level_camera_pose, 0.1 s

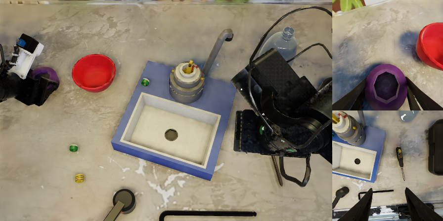R 168 523 232, 3 94 34, 100 0 -9, 65. L -308 674 456, 36 70 62, 87 0 -50, 74. Camera 696, 0 88 48, 100 0 0
R542631308503594534600500491065 L423669364536570562587500450074

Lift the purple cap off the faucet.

R542631308503594534600500491066 L423669364536570562587500450039
